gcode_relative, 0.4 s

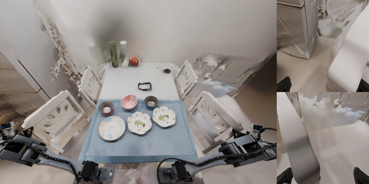R 230 -705 110, 91 -9 -42, -14 -99 -8, 93. L 235 747 104, 91 12 -40, 17 -98 10, 93. Camera -118 -12 870, 68 0 -73, 0 -100 1

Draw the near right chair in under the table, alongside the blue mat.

T1 G91 G1 X3.1 Y-2.7 Z0.9 A0.1 B-1.0 C5.2 S64.9
T2 G91 G1 X3.4 Y2.8 Z0.3 A-0.4 B-1.1 C-4.9 S65.1
